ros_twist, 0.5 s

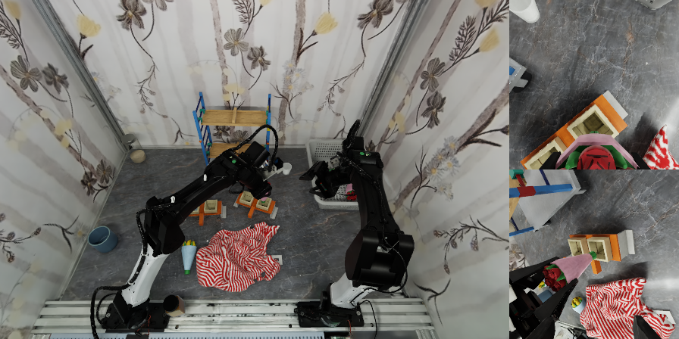R 351 -251 232, 31 58 -75, -45 -61 -65, 52. L 381 -105 161, 23 -42 -88, -87 -50 1, 49. Camera -123 -67 891, 63 0 -77, -1 -100 0

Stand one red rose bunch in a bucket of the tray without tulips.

right_twist: {linear: {x: 0.002, y: -0.001, z: 0.000}, angular: {x: -0.01, y: -0.01, z: 0.00}}
right_gripper: {position: 0.053}
left_twist: {linear: {x: 0.002, y: -0.002, z: 0.001}, angular: {x: 0.00, y: -0.01, z: 0.00}}
left_gripper: {position: 0.038}
